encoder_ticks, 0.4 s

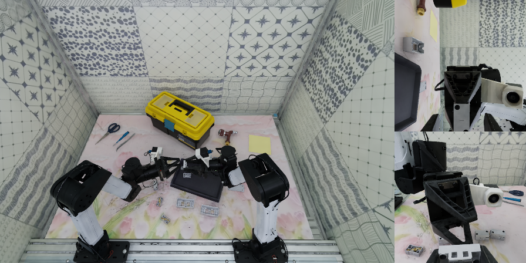R joints 20 112 41 69 -69 -3, 306 -17 148, -1 100 0, 100 1 -1, 35. L joints -26 105 28 75 42 -88, 313 27 147, 37 -93 -1, 1 -1 100, 44. Camera -109 -63 886, 63 0 -77, 0 -100 0
2279,3325,2509,2828,1261,2009,35,1749,3239,2368,2906,2526,1050,44

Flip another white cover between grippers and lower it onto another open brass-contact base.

2279,3325,2509,2828,1261,2009,28,1707,3250,2373,2915,2484,1053,44
